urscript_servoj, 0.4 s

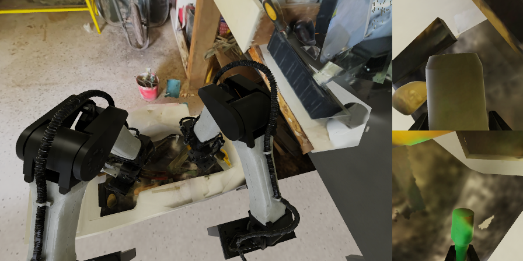R joints 17 137 53 -12 7 79, 269 -167 -168, -6 -15 -99, -87 -48 12, 10. L joints -29 138 57 -25 -17 -86, 244 151 -152, -8 39 -92, 80 -53 -29, 53. Camera 53 -6 572, 45 -20 -87, -23 -97 11
servoj([0.3012, 2.3954, 0.9300, -0.2079, 0.1219, 1.3733]) # right
rq_move(228) # right
servoj([-0.5131, 2.4046, 1.0019, -0.4419, -0.3018, -1.4962]) # left
rq_move(110) # left

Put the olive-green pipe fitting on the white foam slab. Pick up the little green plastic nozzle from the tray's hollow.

servoj([0.3018, 2.1398, 0.7588, -0.1597, 0.0957, 1.3576]) # right
rq_move(246) # right
servoj([-0.5106, 2.1204, 0.8086, -0.3853, -0.2972, -1.4841]) # left
rq_move(126) # left
